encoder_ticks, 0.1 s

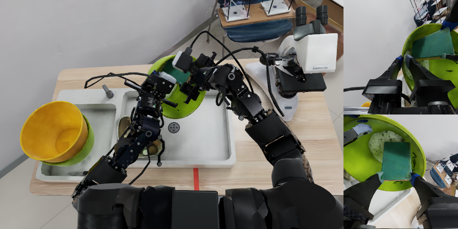R joints 49 15 -39 87 32 20 -58, 409 28 273, 54 50 -68, 82 -51 27, 55. L joints -22 -33 35 114 8 17 43, 399 119 312, 98 -7 -16, -15 -78 -60, 5. Camera -4 10 864, 43 9 -90, 2 -100 -9
2601,2220,1602,3033,2408,2277,1394,55,1800,1670,2443,3348,2136,2241,2534,5

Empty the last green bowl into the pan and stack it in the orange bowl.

2593,2267,1642,3126,2465,2268,1325,13,1801,1668,2443,3347,2138,2240,2539,0
